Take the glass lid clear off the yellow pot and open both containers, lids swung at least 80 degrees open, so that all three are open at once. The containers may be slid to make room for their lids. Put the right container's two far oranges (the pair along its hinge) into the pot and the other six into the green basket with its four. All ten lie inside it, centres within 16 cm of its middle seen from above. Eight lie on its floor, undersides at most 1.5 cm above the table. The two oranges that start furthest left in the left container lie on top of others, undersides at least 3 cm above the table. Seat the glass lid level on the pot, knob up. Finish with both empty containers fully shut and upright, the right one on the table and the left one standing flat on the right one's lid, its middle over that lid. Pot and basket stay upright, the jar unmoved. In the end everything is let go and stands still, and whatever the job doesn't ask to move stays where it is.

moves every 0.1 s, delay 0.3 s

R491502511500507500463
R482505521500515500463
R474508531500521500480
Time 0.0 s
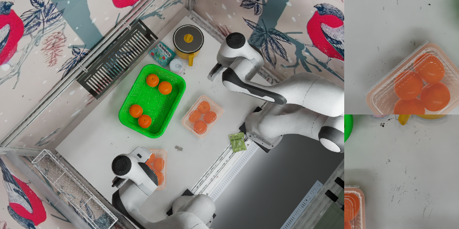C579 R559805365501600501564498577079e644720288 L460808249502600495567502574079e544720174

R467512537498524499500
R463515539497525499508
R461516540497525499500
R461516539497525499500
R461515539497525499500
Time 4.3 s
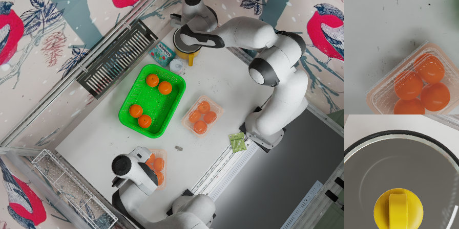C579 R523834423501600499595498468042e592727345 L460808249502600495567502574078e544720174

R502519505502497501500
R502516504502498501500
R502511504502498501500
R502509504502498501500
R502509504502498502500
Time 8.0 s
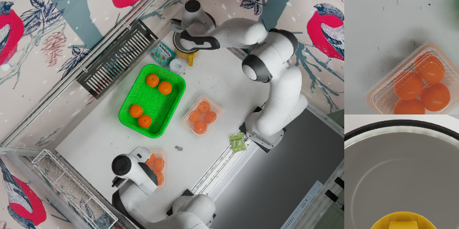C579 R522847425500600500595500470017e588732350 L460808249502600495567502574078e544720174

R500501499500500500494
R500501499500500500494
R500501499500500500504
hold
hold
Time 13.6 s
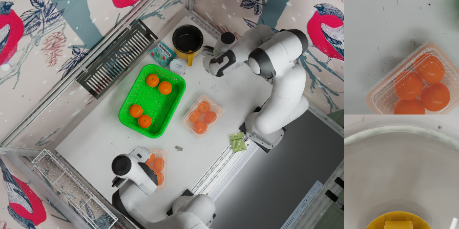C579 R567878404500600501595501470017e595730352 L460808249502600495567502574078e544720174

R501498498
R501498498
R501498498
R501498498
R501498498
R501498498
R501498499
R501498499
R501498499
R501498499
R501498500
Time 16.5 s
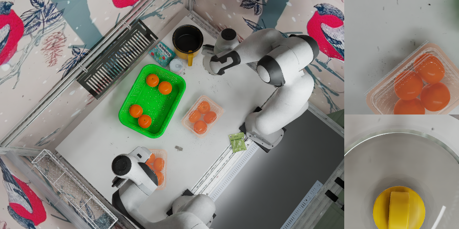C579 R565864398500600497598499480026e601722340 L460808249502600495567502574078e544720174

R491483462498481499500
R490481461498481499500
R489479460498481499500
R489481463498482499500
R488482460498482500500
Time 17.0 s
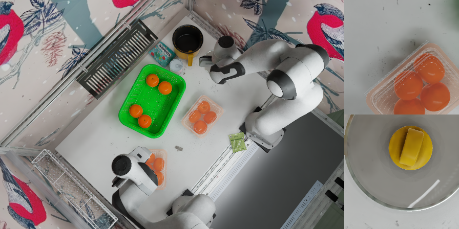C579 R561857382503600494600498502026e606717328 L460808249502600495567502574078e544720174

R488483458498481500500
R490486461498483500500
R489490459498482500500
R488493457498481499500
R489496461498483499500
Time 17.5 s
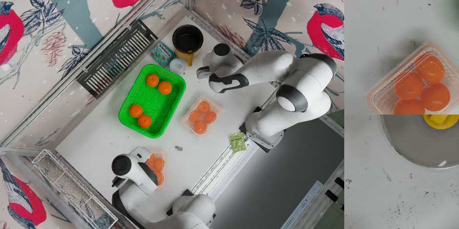C579 R558852369505599491597497523026e610714318 L460808249502600495567502574078e544720174

R488498459498482499500
R487498457498481500500
R488498461498482500500
R488498459498482500500
R488498457498481500500
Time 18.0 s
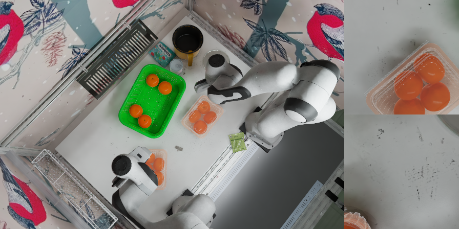C579 R554851353509599489590497544026e614714312 L460808249502600495567502574078e544720174

R489498460498483500500
R488499458498482500500
R487499457498480499500
R489499463498482499500
R489506469498486500500
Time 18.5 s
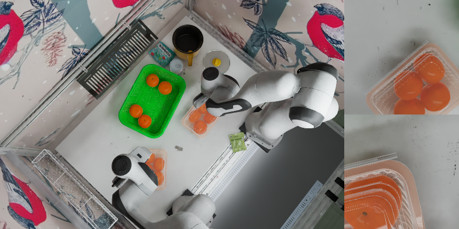C579 R550851336513598487576499565026e614714308 L460808249502600495567502574078e544720174

R490512476499489500500
R492513484499493500500
R493519490499496500500
R493523495
R493525497
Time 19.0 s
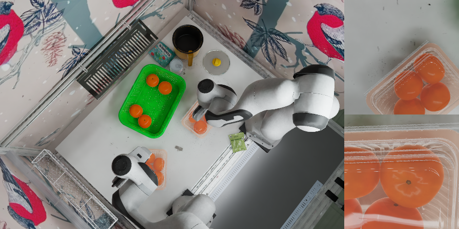C579 R548852325516598487564500577026e614714306 L460808249502600495567502574078e544720174

R493524498
R493522498
R493520499
R492516499
R492515500
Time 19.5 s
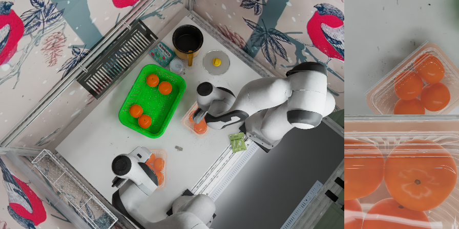C579 R548856323517598487562500578026e609714309 L460808249502600495567502574078e544720174

R492515500
R491514500
R492512500
R492511500
R491509501
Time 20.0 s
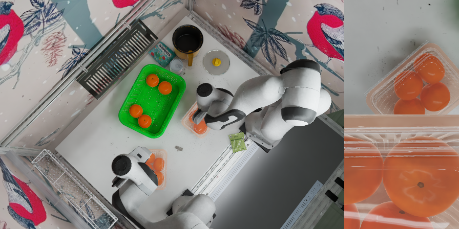C579 R548860323517598486563500578026e605715311 L460808249502600495567502574078e544720174

R491508501
R491507501
R491507501
R492507501
R493506500
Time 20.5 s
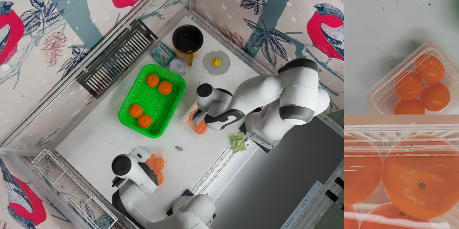C579 R548861323516598486563500578026e603715312 L460808249502600495567502574078e544720174

R495504500
R498501501
R500501500
R501502500
hold
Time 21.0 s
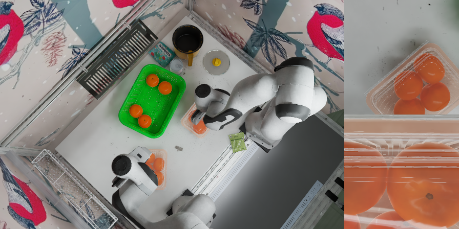C579 R546862323516598487561501579026e601716313 L460808249502600495567502574078e544720174

hold
R504505499
R506509498499500498500
R514511502
R521511506
R526511512
R530510517
R533510519
R532508517
R533506516
R532504515499499497500
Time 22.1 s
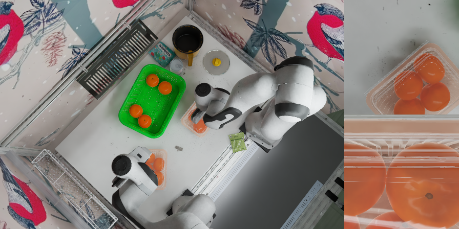C579 R546863325515598487561501579026e601716314 L460808249502600495567502574078e544720174

R532503515499499497500
R531502514499499497500
R531501513499499497500
R530500512499499497500
R529500510499499497500
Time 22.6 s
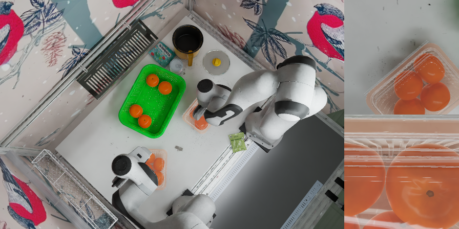C579 R548863330515598487561501579026e602716315 L460808249502600495567502574078e544720174

R527500507
R525500504
R524500502
R524500501
R500500500500500500500
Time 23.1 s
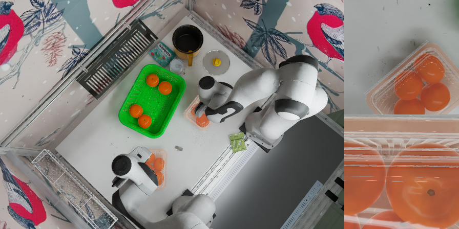C579 R550862333516598487561501579026e603716315 L460808249502600495567502574078e544720174

hold
R500499500
R501498500
R502497499
R502498499
R502498499
R502498499
R502498499
R502498499
R502498499
R502498499
R502498499
R502498499
R502484499
R501471498
R501468495500492500500
R501468492500484500500
R502472487501477501500
R504478484501474500500
R504482483501473500500
R505484483501472500500
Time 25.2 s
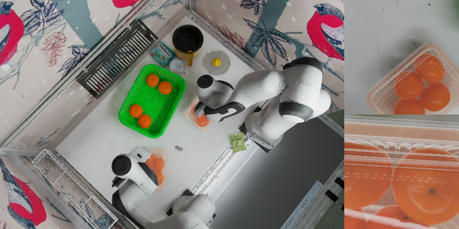C579 R549857332518598488552501585026e606715312 L460808249502600495567502574078e544720174

R506485484501472500500
R506485485501472499500
R507484485501472499500
R506484485501472499500
R506483486502472500500
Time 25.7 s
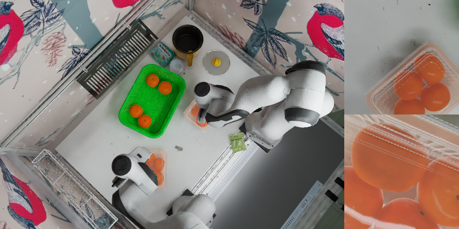C579 R547856327521598495521501598026e609714309 L460808249502600495567502574078e544720174

R506483486502472500500
R506484487502472500500
R507484487502472500500
R508484487502472500500
R509484488502471499500
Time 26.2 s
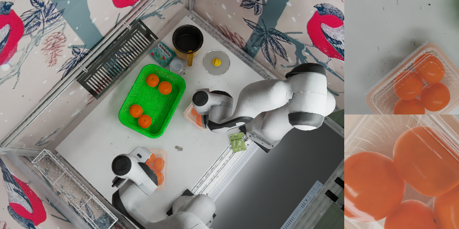C579 R546854322522598501490501599026e610714307 L460808249502600495567502574078e544720174

R509484488502471499500
R510485488502472500500
R510485488503472500500
R510485489503472500500
R510485489503472500500
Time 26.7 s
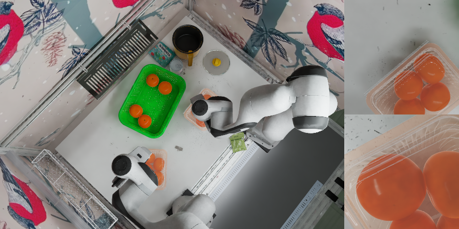C579 R545853317520598508456502590026e612714305 L460808249502600495567502574078e544720174

R509485490502472501500
R509485490502472501500
R508485490503472501500
R508486490503472501500
R508487490503472502500
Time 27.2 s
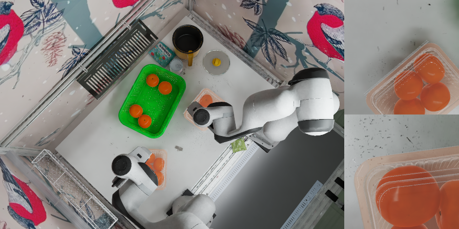C579 R544851311517597515428502570026e615714303 L460808249502600495567502574078e544720174

R508487490502472502500
R508487491502472502500
R508488495502480502500
R509489499502488502500
R509490502502494503500
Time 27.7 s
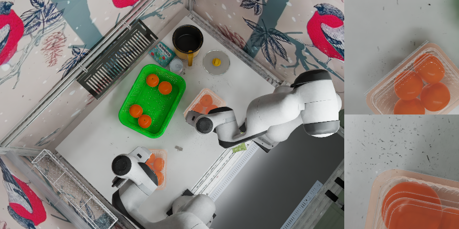C579 R544850306512597520409503541026e618714302 L460808249502600495567502574078e544720174

R509490504502496503500
R509491504502497503500
R510491504502498502500
R508490504502498503500
R504490503501499503500
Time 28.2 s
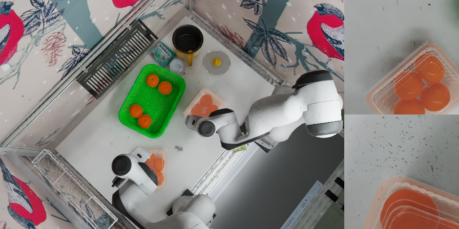C579 R544849304510597521404503529026e620714302 L460808249502600495567502574078e544720174

R500490503
R497492502
R497496501
hold
R499502499
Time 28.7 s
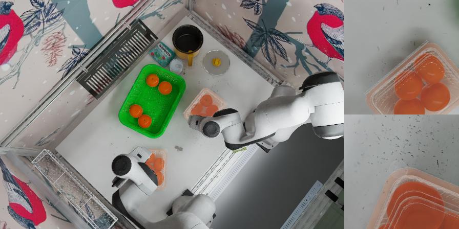C579 R546847305506597524404500527026e625714301 L460808249502600495567502574078e544720174

R500503498
R500503498
R500503498
R500503498
R500503498
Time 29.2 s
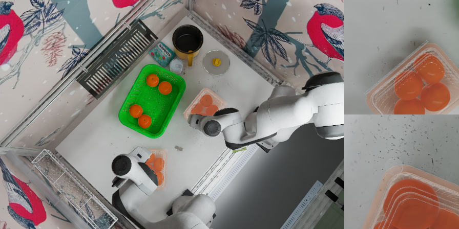C579 R546846306506597523404499527026e627714300 L460808249502600495567502574078e544720174

R499502498
R499502498
R498501499
R497500499
R497499499
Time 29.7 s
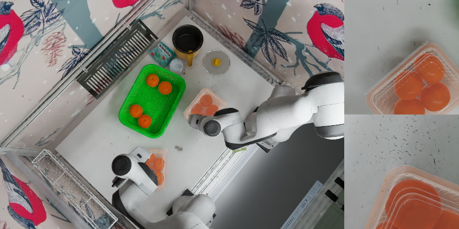C579 R546846306506597523404500527026e627714300 L460808249502600495567502574078e544720174

R497499500
hold
hold
hold
hold
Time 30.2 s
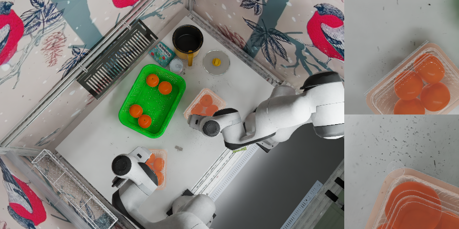C579 R546847305507597523404500527026e625714301 L460808249502600495567502574078e544720174

R501509490507497499474 L500500500500500500460
R501517480514493497474 L500500500500500500460
R501525470521491496488 L500500500500500500460
R500530463523490496500 L500500500500500500460
R498534465522490496500 L500500500500500500480
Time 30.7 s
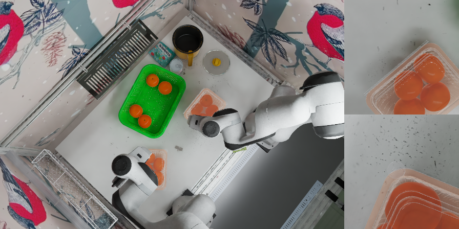C579 R546847304507597525403501526006e623714301 L460808249502600495567502574053e544720174

R496537468520491496500
R494543478516495496500
R494548484513498497500
R495549492510501498500
R497548497509501499500
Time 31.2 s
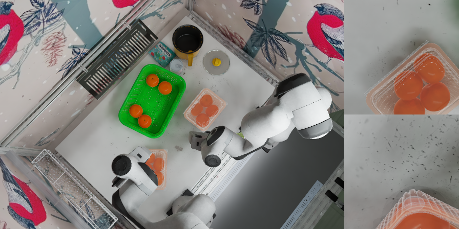C579 R548856294505584554401499511000e604716300 L460808249502600495567502574000e544720174

R497536506507501500500
R498524513504500501500
R497512515502500503500
R496503515502499504500
R496497509501498505500
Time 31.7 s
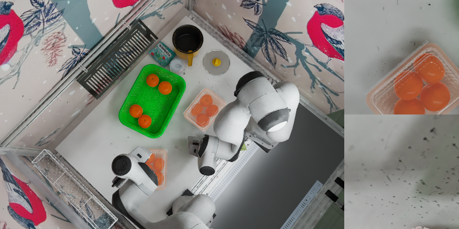C579 R548873293511576564401504512000e576727307 L460808249502600495567502574000e544720174

R497495505501498505500
R497491503500498505500
R497487503500497505500
R497482504500497505500
R497478504499496505500
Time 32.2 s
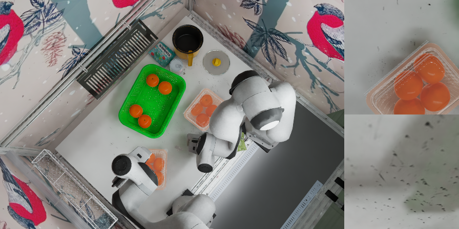C579 R548874296511575565401505512000e573729308 L460808249502600495567502574000e544720174

R497471505498494504500
R499467506497492503500
R498461509496489503500
R497457512495487504500
R496455515495486504500
R495454517495486504500
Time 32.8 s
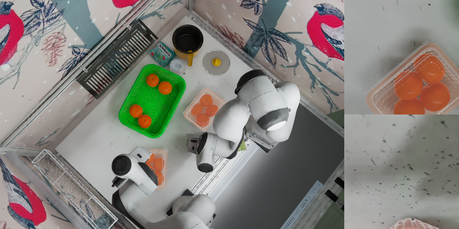C579 R545869296508577564400504508000e579725307 L460808249502600495567502574000e544720174

R493454520495485504500
R491455522495484504500
R488456525495483504500
R487456528495482503500
R485458531495483503500
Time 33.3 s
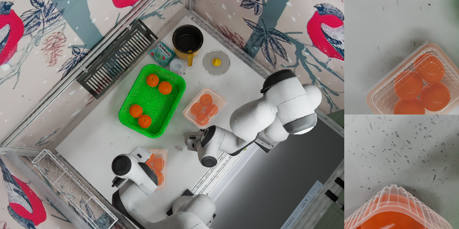C579 R541857299499582557400504492000e599717303 L460808249502600495567502574000e544720174

R485460533495484503500
R482463535496488503500
R480466535497491502500
R477472536498495502500
R472475536499497502500
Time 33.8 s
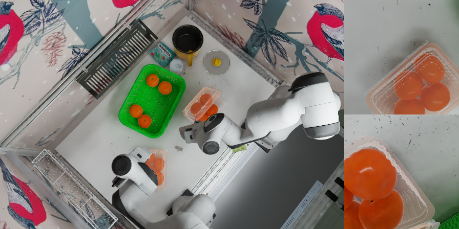C579 R531841309487586549404503471000e617714300 L460808249502600495567502574000e544720174

R467483535499498503500 L499502500500488500500
R462489535500498502500 L498503500500476501500
R461499532500498502500 L497505500500466501500
R461507529 L496507500500461501500
R470510519499497501500 L496509501501459501500
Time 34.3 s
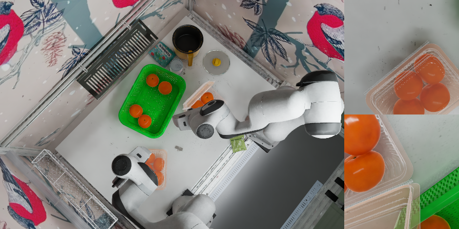C579 R522833321485587548405502468000e619714302 L460808249502600495563502577000e545720174

R479510511498497501500 L495510502501459501500
R491497501 L495511502501458501500
R500483495500497502500 L495512502501458501500
R500475485498499502500 L495512503501458500500
R498471476495501502500 L495512503501458500500
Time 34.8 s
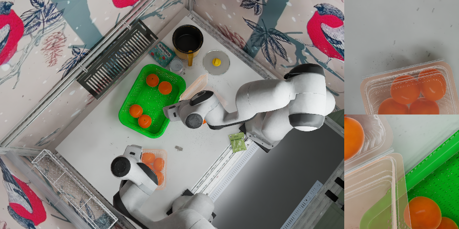C579 R512834330486587547405502468000e610714307 L459809247502600496520504598000e547720178

R485481461490505501500 L495512503501458500500
R473494450486507499500 L494512503501458501500
R462507442482509498500 L494511502501459501500
R454518439479510497500 L494511502501459501500
R449526438478511496500 L495511502502458501500
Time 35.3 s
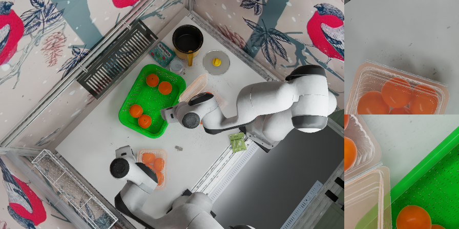C579 R509829323487591539404499471000e610714306 L458811247502600497468504595000e549720183

R446529439477512495500 L495511502502458501500
R445529440477512495500 L495512502502458501500
R445526439477513496500 L494511502501458501500
R445524438477513496500 L494511502501458501500
R446522437477514497500 L494511502501459501500
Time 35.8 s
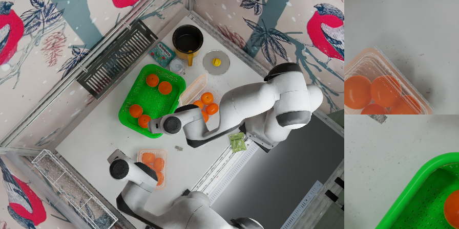C579 R495834300495599515401497485000e594718309 L457813247501600498425502566000e551720188

R460514455484511498500 L495510502501471500500
R474506473491507499500 L497508502502483500500
R487499488497504500500 L498507503502491500500
R494493495499503501500 L498506503502495500500
R498490496 L499506503502496500500
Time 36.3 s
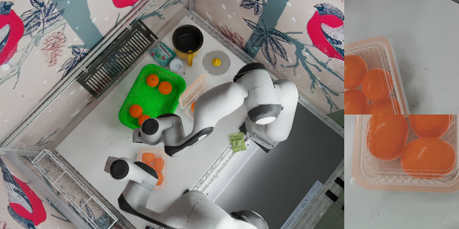C579 R477845279501599487400501500000e574728314 L456815246500600498403501524000e553720193

R499490496 L499505503501497499500
R500491497 L499505502
R501493499 L499504502
R502495501 L499502502
R503497503
